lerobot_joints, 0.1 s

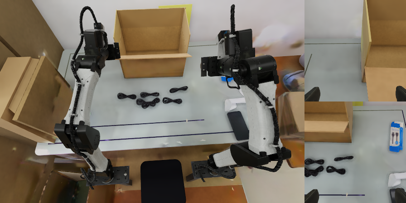R joints 9 86 122 -82 6 6, 333 -229 394, 69 0 -72, 0 -100 0, 93. L joints -7 103 112 -41 -7 -3, 515 218 345, 86 1 -52, 0 -100 -1, 93. Camera -86 26 895, 48 -1 -88, -6 -100 -2
{"right_j1.pos": 8.9, "right_j2.pos": 86.3, "right_j3.pos": 121.8, "right_j4.pos": -82.0, "right_j5.pos": 5.8, "right_j6.pos": 6.4, "right_grip.pos": 99, "left_j1.pos": -7.3, "left_j2.pos": 102.7, "left_j3.pos": 112.2, "left_j4.pos": -40.7, "left_j5.pos": -6.8, "left_j6.pos": -3.2, "left_grip.pos": 99}

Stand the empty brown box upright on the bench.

{"right_j1.pos": 8.9, "right_j2.pos": 86.3, "right_j3.pos": 121.8, "right_j4.pos": -82.0, "right_j5.pos": 5.8, "right_j6.pos": 6.4, "right_grip.pos": 100, "left_j1.pos": -7.5, "left_j2.pos": 100.9, "left_j3.pos": 110.4, "left_j4.pos": -39.1, "left_j5.pos": -6.4, "left_j6.pos": -3.4, "left_grip.pos": 100}
